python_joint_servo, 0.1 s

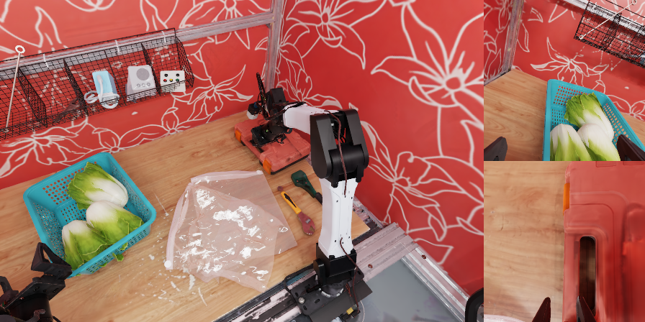R joints -13 116 87 -33 -15 -13, 485 -370 86, 51 16 -84, 10 -99 -12, 23. L joints -15 37 10 25 -24 -21, 284 293 214, 99 15 -3, 15 -92 36, 94. Camera -88 2 742, 59 -32 -75, -47 -88 1
right.servo_j([-0.220, 2.030, 1.516, -0.568, -0.260, -0.229])
right.gripper.move(0.023)
left.servo_j([-0.269, 0.650, 0.176, 0.442, -0.413, -0.367])
left.gripper.move(0.094)

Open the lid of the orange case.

right.servo_j([-0.192, 1.998, 1.478, -0.493, -0.167, -0.251])
right.gripper.move(0.029)
